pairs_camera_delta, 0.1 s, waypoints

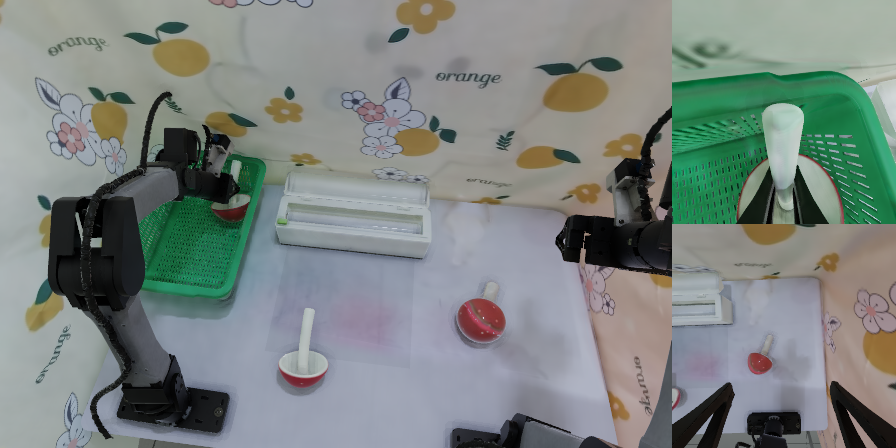R 386 32 623, 6 5 100, 99 13 -6, 93. L -243 -83 974, 36 0 93, 91 21 -35, 17. Camera 864, 0 -52 -86

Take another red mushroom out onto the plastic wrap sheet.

L: position x=+1 y=-6 z=-1 rotation rx=+0.7 ry=-0.6 rz=-0.7 grip=-17
